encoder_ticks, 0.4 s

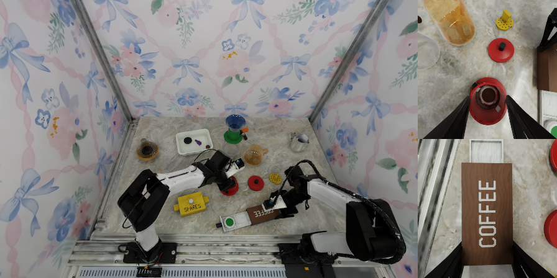R joints 8 79 35 -49 -25 -98, 164 -211 23, -11 42 -90, 97 26 0, 66. L joints -44 99 60 -14 11 17, 285 -21 79, 27 -55 -79, -90 -43 -1, 59. Camera -120 83 879, 63 0 -78, 0 -100 1
2135,2944,2447,1494,1762,933,66,1547,3169,2733,1885,2176,2238,59

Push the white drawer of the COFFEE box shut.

2135,2944,2447,1494,1762,933,25,1533,3037,2655,1852,2189,2237,52
